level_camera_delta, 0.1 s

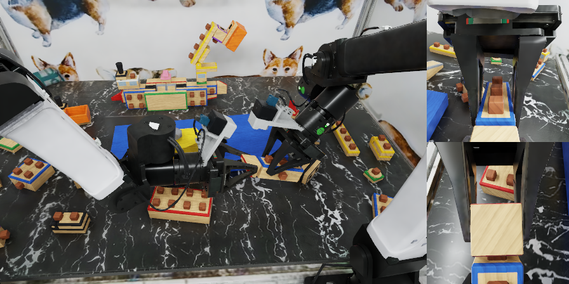R 112 395 374, -64 72 -27, -24 15 96, 32. L 67 383 364, 97 13 21, 23 -14 -96, 31. Camera 505, 0 67 74, 100 0 0

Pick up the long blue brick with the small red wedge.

R491492498499500506468 L506509497498502503469
